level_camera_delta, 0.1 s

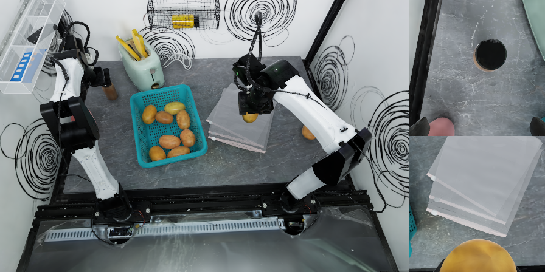R 161 652 476, 0 95 33, 100 -2 5, 52. L -431 733 655, -11 91 41, 97 0 26, 91. Camera 901, 1 87 49, 100 -1 0

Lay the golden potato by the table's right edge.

R529502492498503499465 L500500500500500500500
